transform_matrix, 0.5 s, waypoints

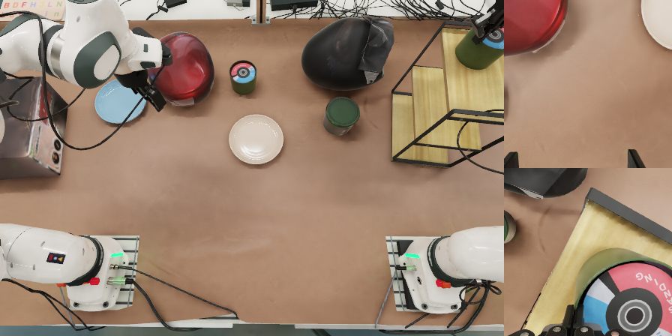R 505 -528 430, 3 -6 -100, 34 -94 6, 4. L 416 324 301, 0 1 -100, -64 -77 0, 88. Camera -37 23 1038, 32 1 -95, 0 -100 -2
right matrix: 0.941 0.339 0.025 0.505 0.340 -0.939 -0.060 -0.528 0.003 0.065 -0.998 0.430; gripper: 0.004
left matrix: 0.769 -0.639 0.001 0.416 -0.639 -0.769 0.005 0.324 -0.003 -0.005 -1.000 0.301; gripper: 0.088

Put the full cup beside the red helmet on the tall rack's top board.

right matrix: 0.941 0.337 0.021 0.500 0.337 -0.939 -0.065 -0.529 -0.002 0.068 -0.998 0.438; gripper: 0.020
left matrix: 0.769 -0.639 0.000 0.415 -0.639 -0.769 0.005 0.324 -0.003 -0.003 -1.000 0.301; gripper: 0.089
